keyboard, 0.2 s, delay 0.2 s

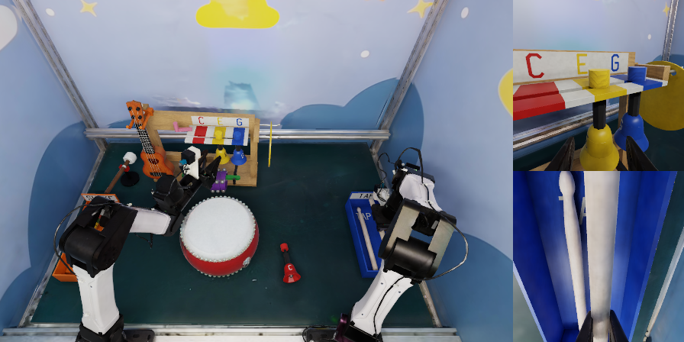R 407 820 446, 0 100 -1, 100 0 2, 15. L -134 670 611, 51 -18 84, 85 1 -52, 48. Camera 893, 1 77 64, 100 -1 0

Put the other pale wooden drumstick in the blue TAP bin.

R> f12 s2 x15
